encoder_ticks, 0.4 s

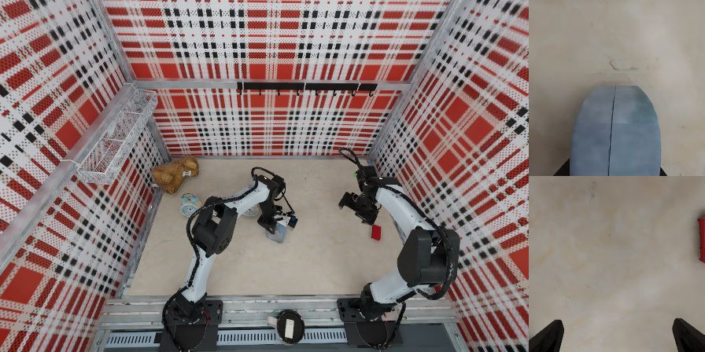R joints 0 92 73 -62 0 37, 318 -304 121, 16 0 -99, -60 -80 -9, 92. L joints -37 123 100 -69 20 81, 287 12 60, -24 -25 -94, -87 48 10, 39. Camera -123 76 888, 64 -2 -77, -2 -100 2
2044,3091,2879,1341,2049,2471,92,1625,3453,3185,1268,2275,2971,39

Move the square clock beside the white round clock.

2044,3091,2879,1340,2049,2471,92,1625,3451,3196,1244,2273,2959,0
